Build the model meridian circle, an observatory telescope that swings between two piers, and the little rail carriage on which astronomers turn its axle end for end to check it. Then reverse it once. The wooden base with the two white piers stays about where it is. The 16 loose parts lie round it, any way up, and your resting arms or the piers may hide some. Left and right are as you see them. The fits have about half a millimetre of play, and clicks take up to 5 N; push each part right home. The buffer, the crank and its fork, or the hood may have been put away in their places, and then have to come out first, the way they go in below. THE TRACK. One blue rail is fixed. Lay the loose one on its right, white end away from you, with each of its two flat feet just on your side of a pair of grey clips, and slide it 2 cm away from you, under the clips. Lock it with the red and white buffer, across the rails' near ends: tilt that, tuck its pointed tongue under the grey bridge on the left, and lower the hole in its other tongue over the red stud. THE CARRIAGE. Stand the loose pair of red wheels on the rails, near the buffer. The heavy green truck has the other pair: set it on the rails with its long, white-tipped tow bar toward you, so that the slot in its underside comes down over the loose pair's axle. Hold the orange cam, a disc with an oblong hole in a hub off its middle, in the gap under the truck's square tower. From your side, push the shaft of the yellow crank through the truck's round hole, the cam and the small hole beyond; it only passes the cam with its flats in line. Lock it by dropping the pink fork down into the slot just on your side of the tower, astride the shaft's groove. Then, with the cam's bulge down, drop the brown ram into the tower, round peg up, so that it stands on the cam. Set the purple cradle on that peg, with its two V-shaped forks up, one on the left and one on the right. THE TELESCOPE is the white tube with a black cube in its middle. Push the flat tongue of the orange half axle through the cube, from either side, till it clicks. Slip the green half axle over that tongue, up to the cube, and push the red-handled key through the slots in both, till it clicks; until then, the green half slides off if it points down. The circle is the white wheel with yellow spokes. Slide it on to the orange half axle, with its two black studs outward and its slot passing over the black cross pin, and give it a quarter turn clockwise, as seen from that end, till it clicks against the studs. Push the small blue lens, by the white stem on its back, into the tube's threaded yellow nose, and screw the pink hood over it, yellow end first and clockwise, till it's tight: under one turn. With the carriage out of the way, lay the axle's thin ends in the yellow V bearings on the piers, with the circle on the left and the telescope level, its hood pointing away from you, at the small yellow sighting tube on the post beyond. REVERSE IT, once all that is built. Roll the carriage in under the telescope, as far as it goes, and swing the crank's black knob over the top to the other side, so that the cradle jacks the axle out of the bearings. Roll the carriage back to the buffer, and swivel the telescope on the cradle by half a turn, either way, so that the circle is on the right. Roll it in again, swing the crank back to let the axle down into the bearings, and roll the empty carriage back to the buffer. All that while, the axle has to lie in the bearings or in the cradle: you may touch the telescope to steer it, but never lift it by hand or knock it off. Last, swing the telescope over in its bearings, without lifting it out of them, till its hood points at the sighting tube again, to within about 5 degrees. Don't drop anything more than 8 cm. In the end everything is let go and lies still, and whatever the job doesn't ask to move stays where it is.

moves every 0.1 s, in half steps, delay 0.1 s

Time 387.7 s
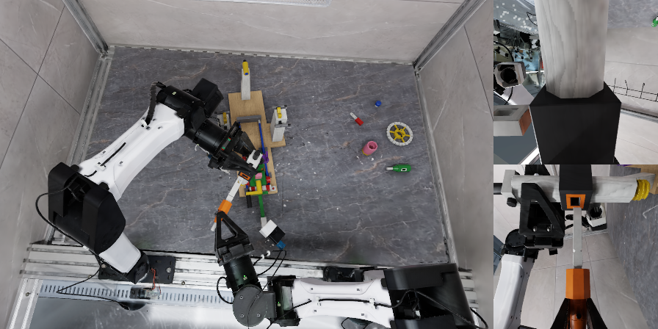C570 R485650273466501594485599494015 L506645298585522452548510587028

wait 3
R502500500500504498490
R502502500500508494490
R504502504500508494490
R505500508500508494490
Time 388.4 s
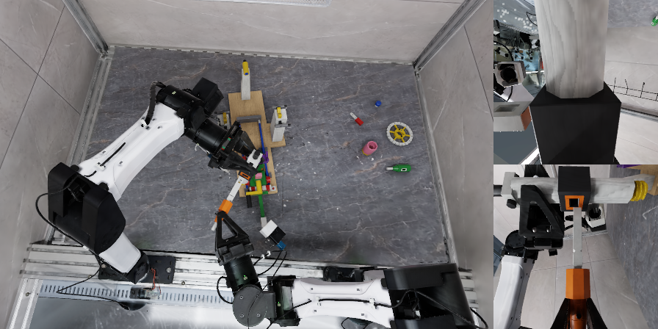C570 R485650274467501594486599494015 L506645298585522452548509587028

R500496506500506496490
R500494504
R498492502
R496492500
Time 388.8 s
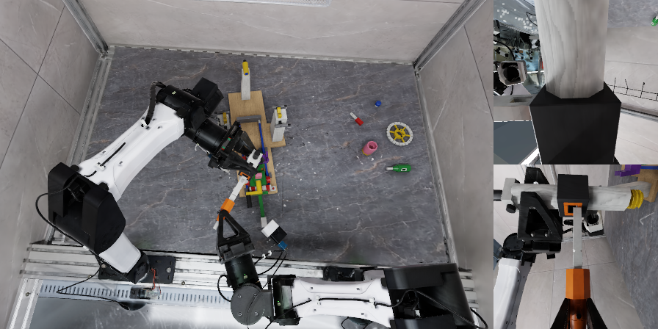C570 R486651274469502595488599494015 L506645298585522452548509587028

R496490500
R496490500
R496492500
hold
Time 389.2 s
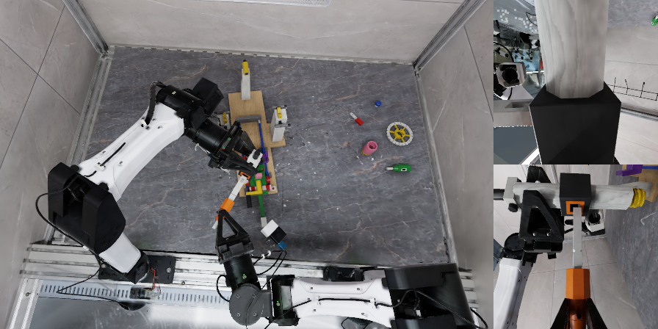C570 R486650274469502595488599494015 L507645298585522452548509587028

hold
hold
hold
hold
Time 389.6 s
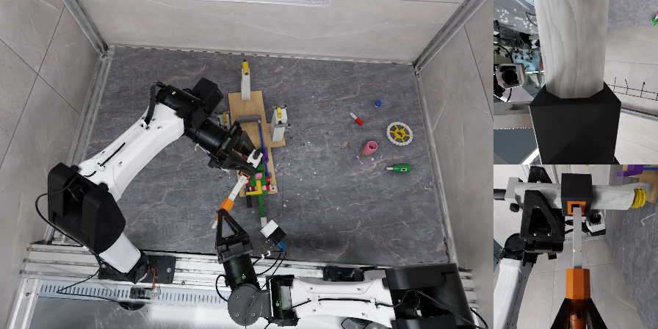C570 R486650275470502595488599494015 L506645298585522452548509588028

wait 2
R500500502
R502500504
R502500506
R505502508502500500490
R505502510
R505502510
R507506510
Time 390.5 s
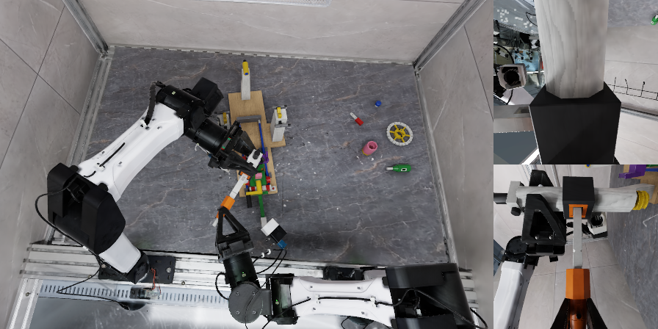C570 R486649276471502596487599494015 L507645299585522452548508588028

R509508513
R511510515 L498502498
R513510519 L498502496
R513510515 L498502494494500504490
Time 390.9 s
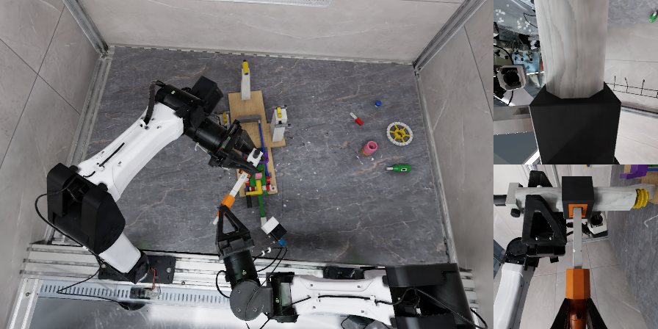C570 R486649277471501596486599494015 L507644299585522452548506588028

R513510513 L497502492494500504490
R511510513 L499502492494500504490
R511510513 L499502492494500504490
R513510513 L499502492494500504490
R513510513 L499502492494500504490
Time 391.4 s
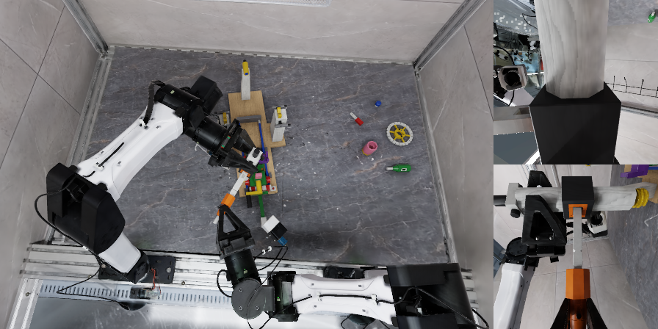C570 R486649277469501595486599494015 L506645300585523453547506588028

R511508511 L499500492494500502490
R509504511 L499500490492500503490
R509504509 L497498490492500503490
R507504508 L497498488492500503490
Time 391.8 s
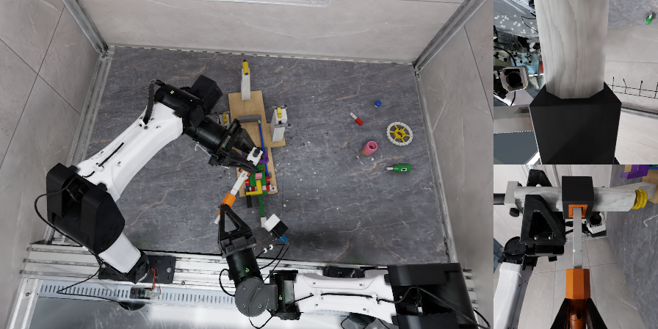C570 R487650277468501595487599494015 L507645300585524453547505588028

R507504508 L497498488492502503490
R507504508 L497498488492502501490
R507504508 L497500488490502501490
R509504507 L499500488490502501490
R509504507 L497500488490502501490
R509504507 L497500488490502501490
R507504508 L497500488490502501490
R509504507 L499498488490502501490
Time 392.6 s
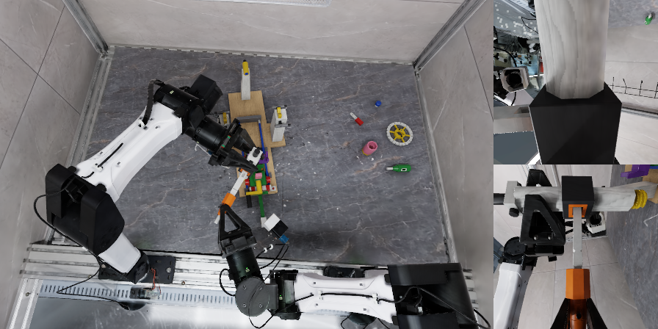C570 R487650277468501595487599494015 L507645300585524454547504588028

R502502500500502500490 L499500488490500501490
R497502492 L497500488490500501490
R495502488 L497500488490502501490
R495502486 L499500490490502503490
R493504484 L499500492490502501490
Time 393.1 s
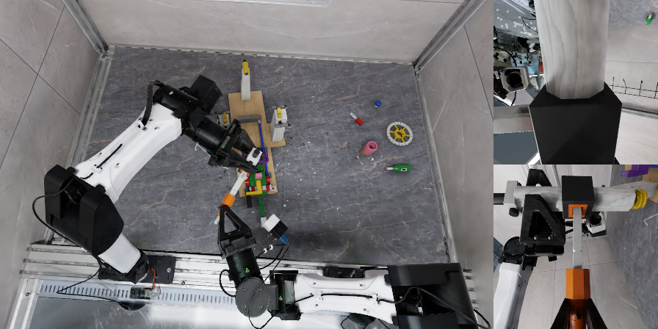C570 R487650277467501594487599494015 L506645300585524454547505588028

R495504488 L502498494494502500490
R497504492500506500490 L504498498
R498504496500508500490 L504498500
R498506498500508498490 L504498500
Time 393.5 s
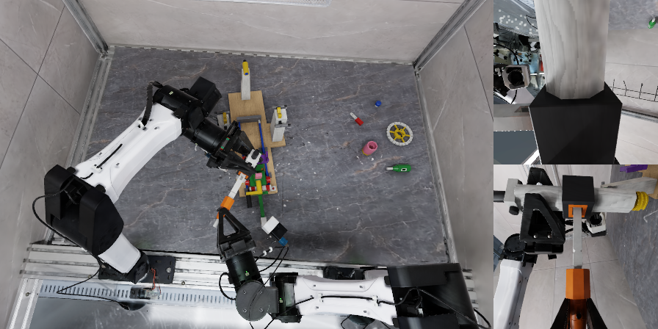C570 R486649275466501594487599494015 L506645298585524453547509588028

R500506500500508498490 L504498502
R496506502 L503502514506498496490
R496506504 L503502516506498496490
R498506506 L503502516506498496490
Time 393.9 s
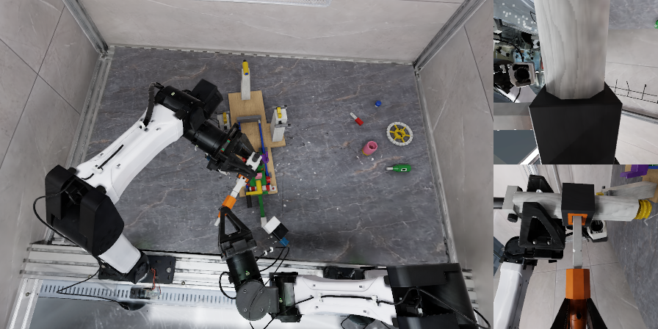C570 R487649276469501595487599495015 L506644297584523451548511587028

R496508502 L503504514506498498490
R496508498 L501504514506498498490
R493508492 L501506512506498500490
R491508489 L501506512
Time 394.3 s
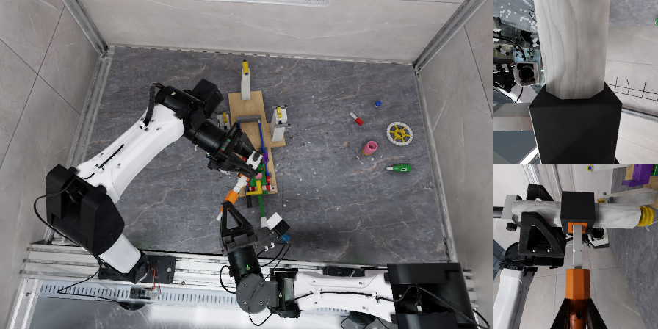C570 R488649279471501596487599495015 L506644297584522451548511587028

R489508487 L501506510
R489508485 L501506508
R489508485 L500506506
R491508489 L500506506
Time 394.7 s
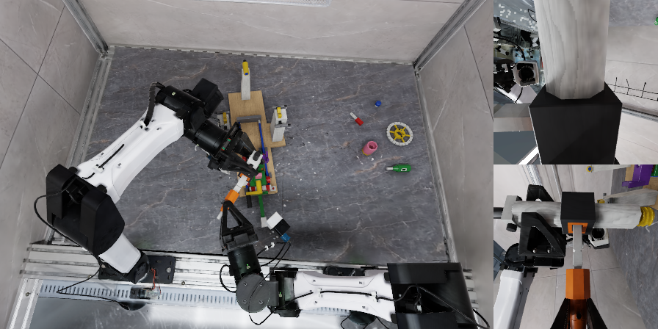C570 R488649279471501596486599495015 L506644297584521451548511587028

R491506489 L500504504
R491506491 L500504504
R491504491 L498502504
R491504491 L498502504
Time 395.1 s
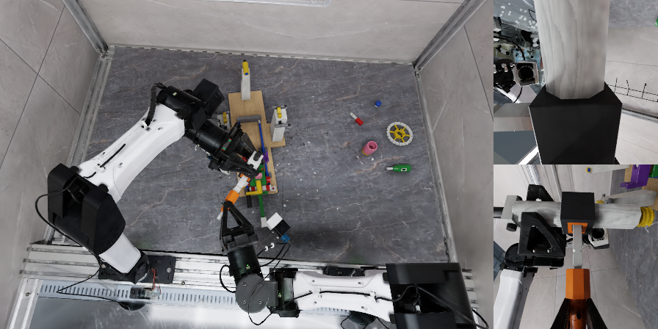C570 R488650279472501596486599495015 L507644297584522451548511587028

R491502493 L498500506
R493502492 L498500506
R494502494 L498500506
R496502494 L498500506506498498490
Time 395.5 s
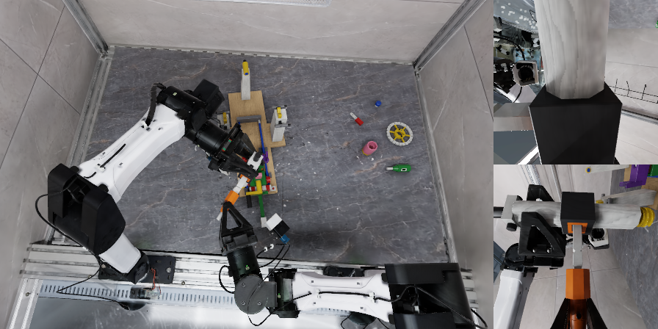C570 R488650279472501596486599495015 L507645297584522450548512587028

R496502494 L500500506506498498490
R496502494 L500500506506498498490
R496502494 L500500506
R496502494 L498500506
R496502494 L498500506
R494502494 L498500506
R494502494 L498500506
R502504506 L497500510
R509506517502494498490 L495502512504496500490
R512506521502496498490 L495502510
R516508523 L495500508502498500490
R520506523500500498490 L496498502
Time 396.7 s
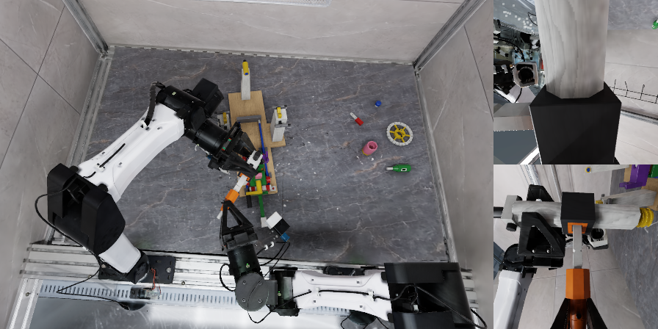C570 R488650280472501596486599495015 L506645298584523452547511587028

R522504525 L496496498496500500490
R526504528 L498496496
R528504532 L500496494
R530504534 L499496492494500500490
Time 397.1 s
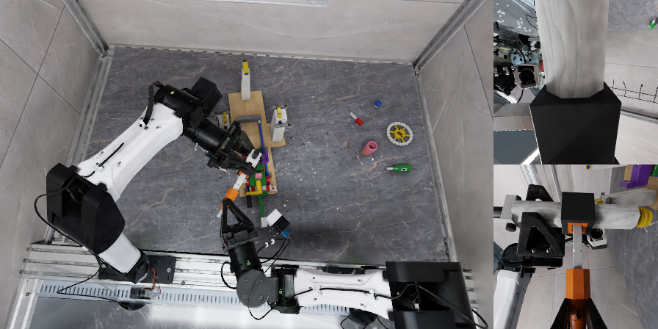C570 R488651281469501595488599495015 L506646299585524453547509588028

R533504536 L499494492492500501490
R530502532500506502490 L499494488492502501490
R532502534500508502490 L501494486492502501490
R535502538500508504490 L501494486492502499490
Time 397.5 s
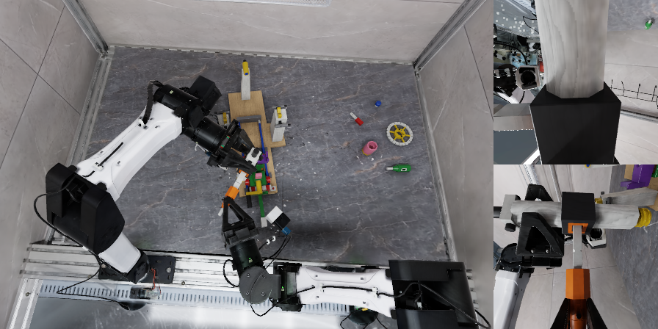C570 R488651282468501595489599495015 L506646300585525454546508589028

R537502538500508504490 L501494486492502499490
R537504540500510504490 L499494488492502501490
R537504538500512504490 L501494486492502501490
R537502538500512504490 L501494486492502501490
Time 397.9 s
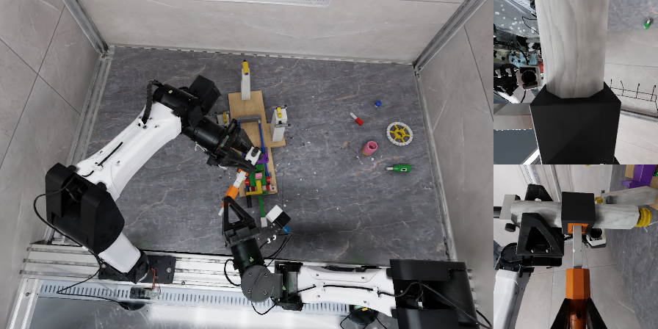C570 R489651282466501594489599495015 L506646301585525454545508589028

R537502538500512504490 L501494488492502501490
R537502538500512504490 L501494488492502501490
R537502538500512504490 L501494488492502501490
R535502536498514502490 L501494488492502501490
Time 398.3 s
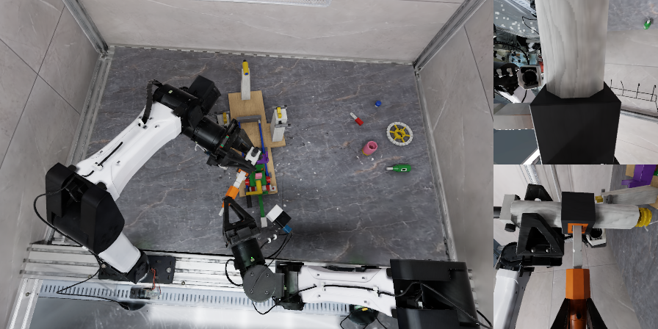C570 R489651282465501594489599495015 L506646301585525454545508589028

R533502536498514502490 L501494488492502501490
R533502536498514502490 L501494488492502501490
R533502536498514502490 L501494488492502501490
R533502536498514502490 L501494488492502501490
